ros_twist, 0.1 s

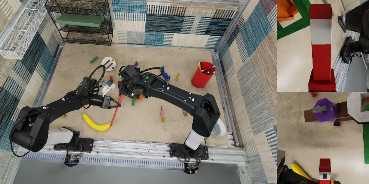R 246 52 185, 32 43 -85, -11 -87 -48, 29. L 192 85 129, 1 -91 -42, -44 -38 81, 14. Camera -184 -28 946, 49 1 -87, 6 -100 2

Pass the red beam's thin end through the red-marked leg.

right_twist: {linear: {x: 0.012, y: 0.014, z: -0.027}, angular: {x: 0.00, y: 0.00, z: 0.00}}
right_gripper: {position: 0.029}
left_twist: {linear: {x: 0.000, y: 0.000, z: 0.000}, angular: {x: 0.00, y: 0.00, z: 0.00}}
left_gripper: {position: 0.000}
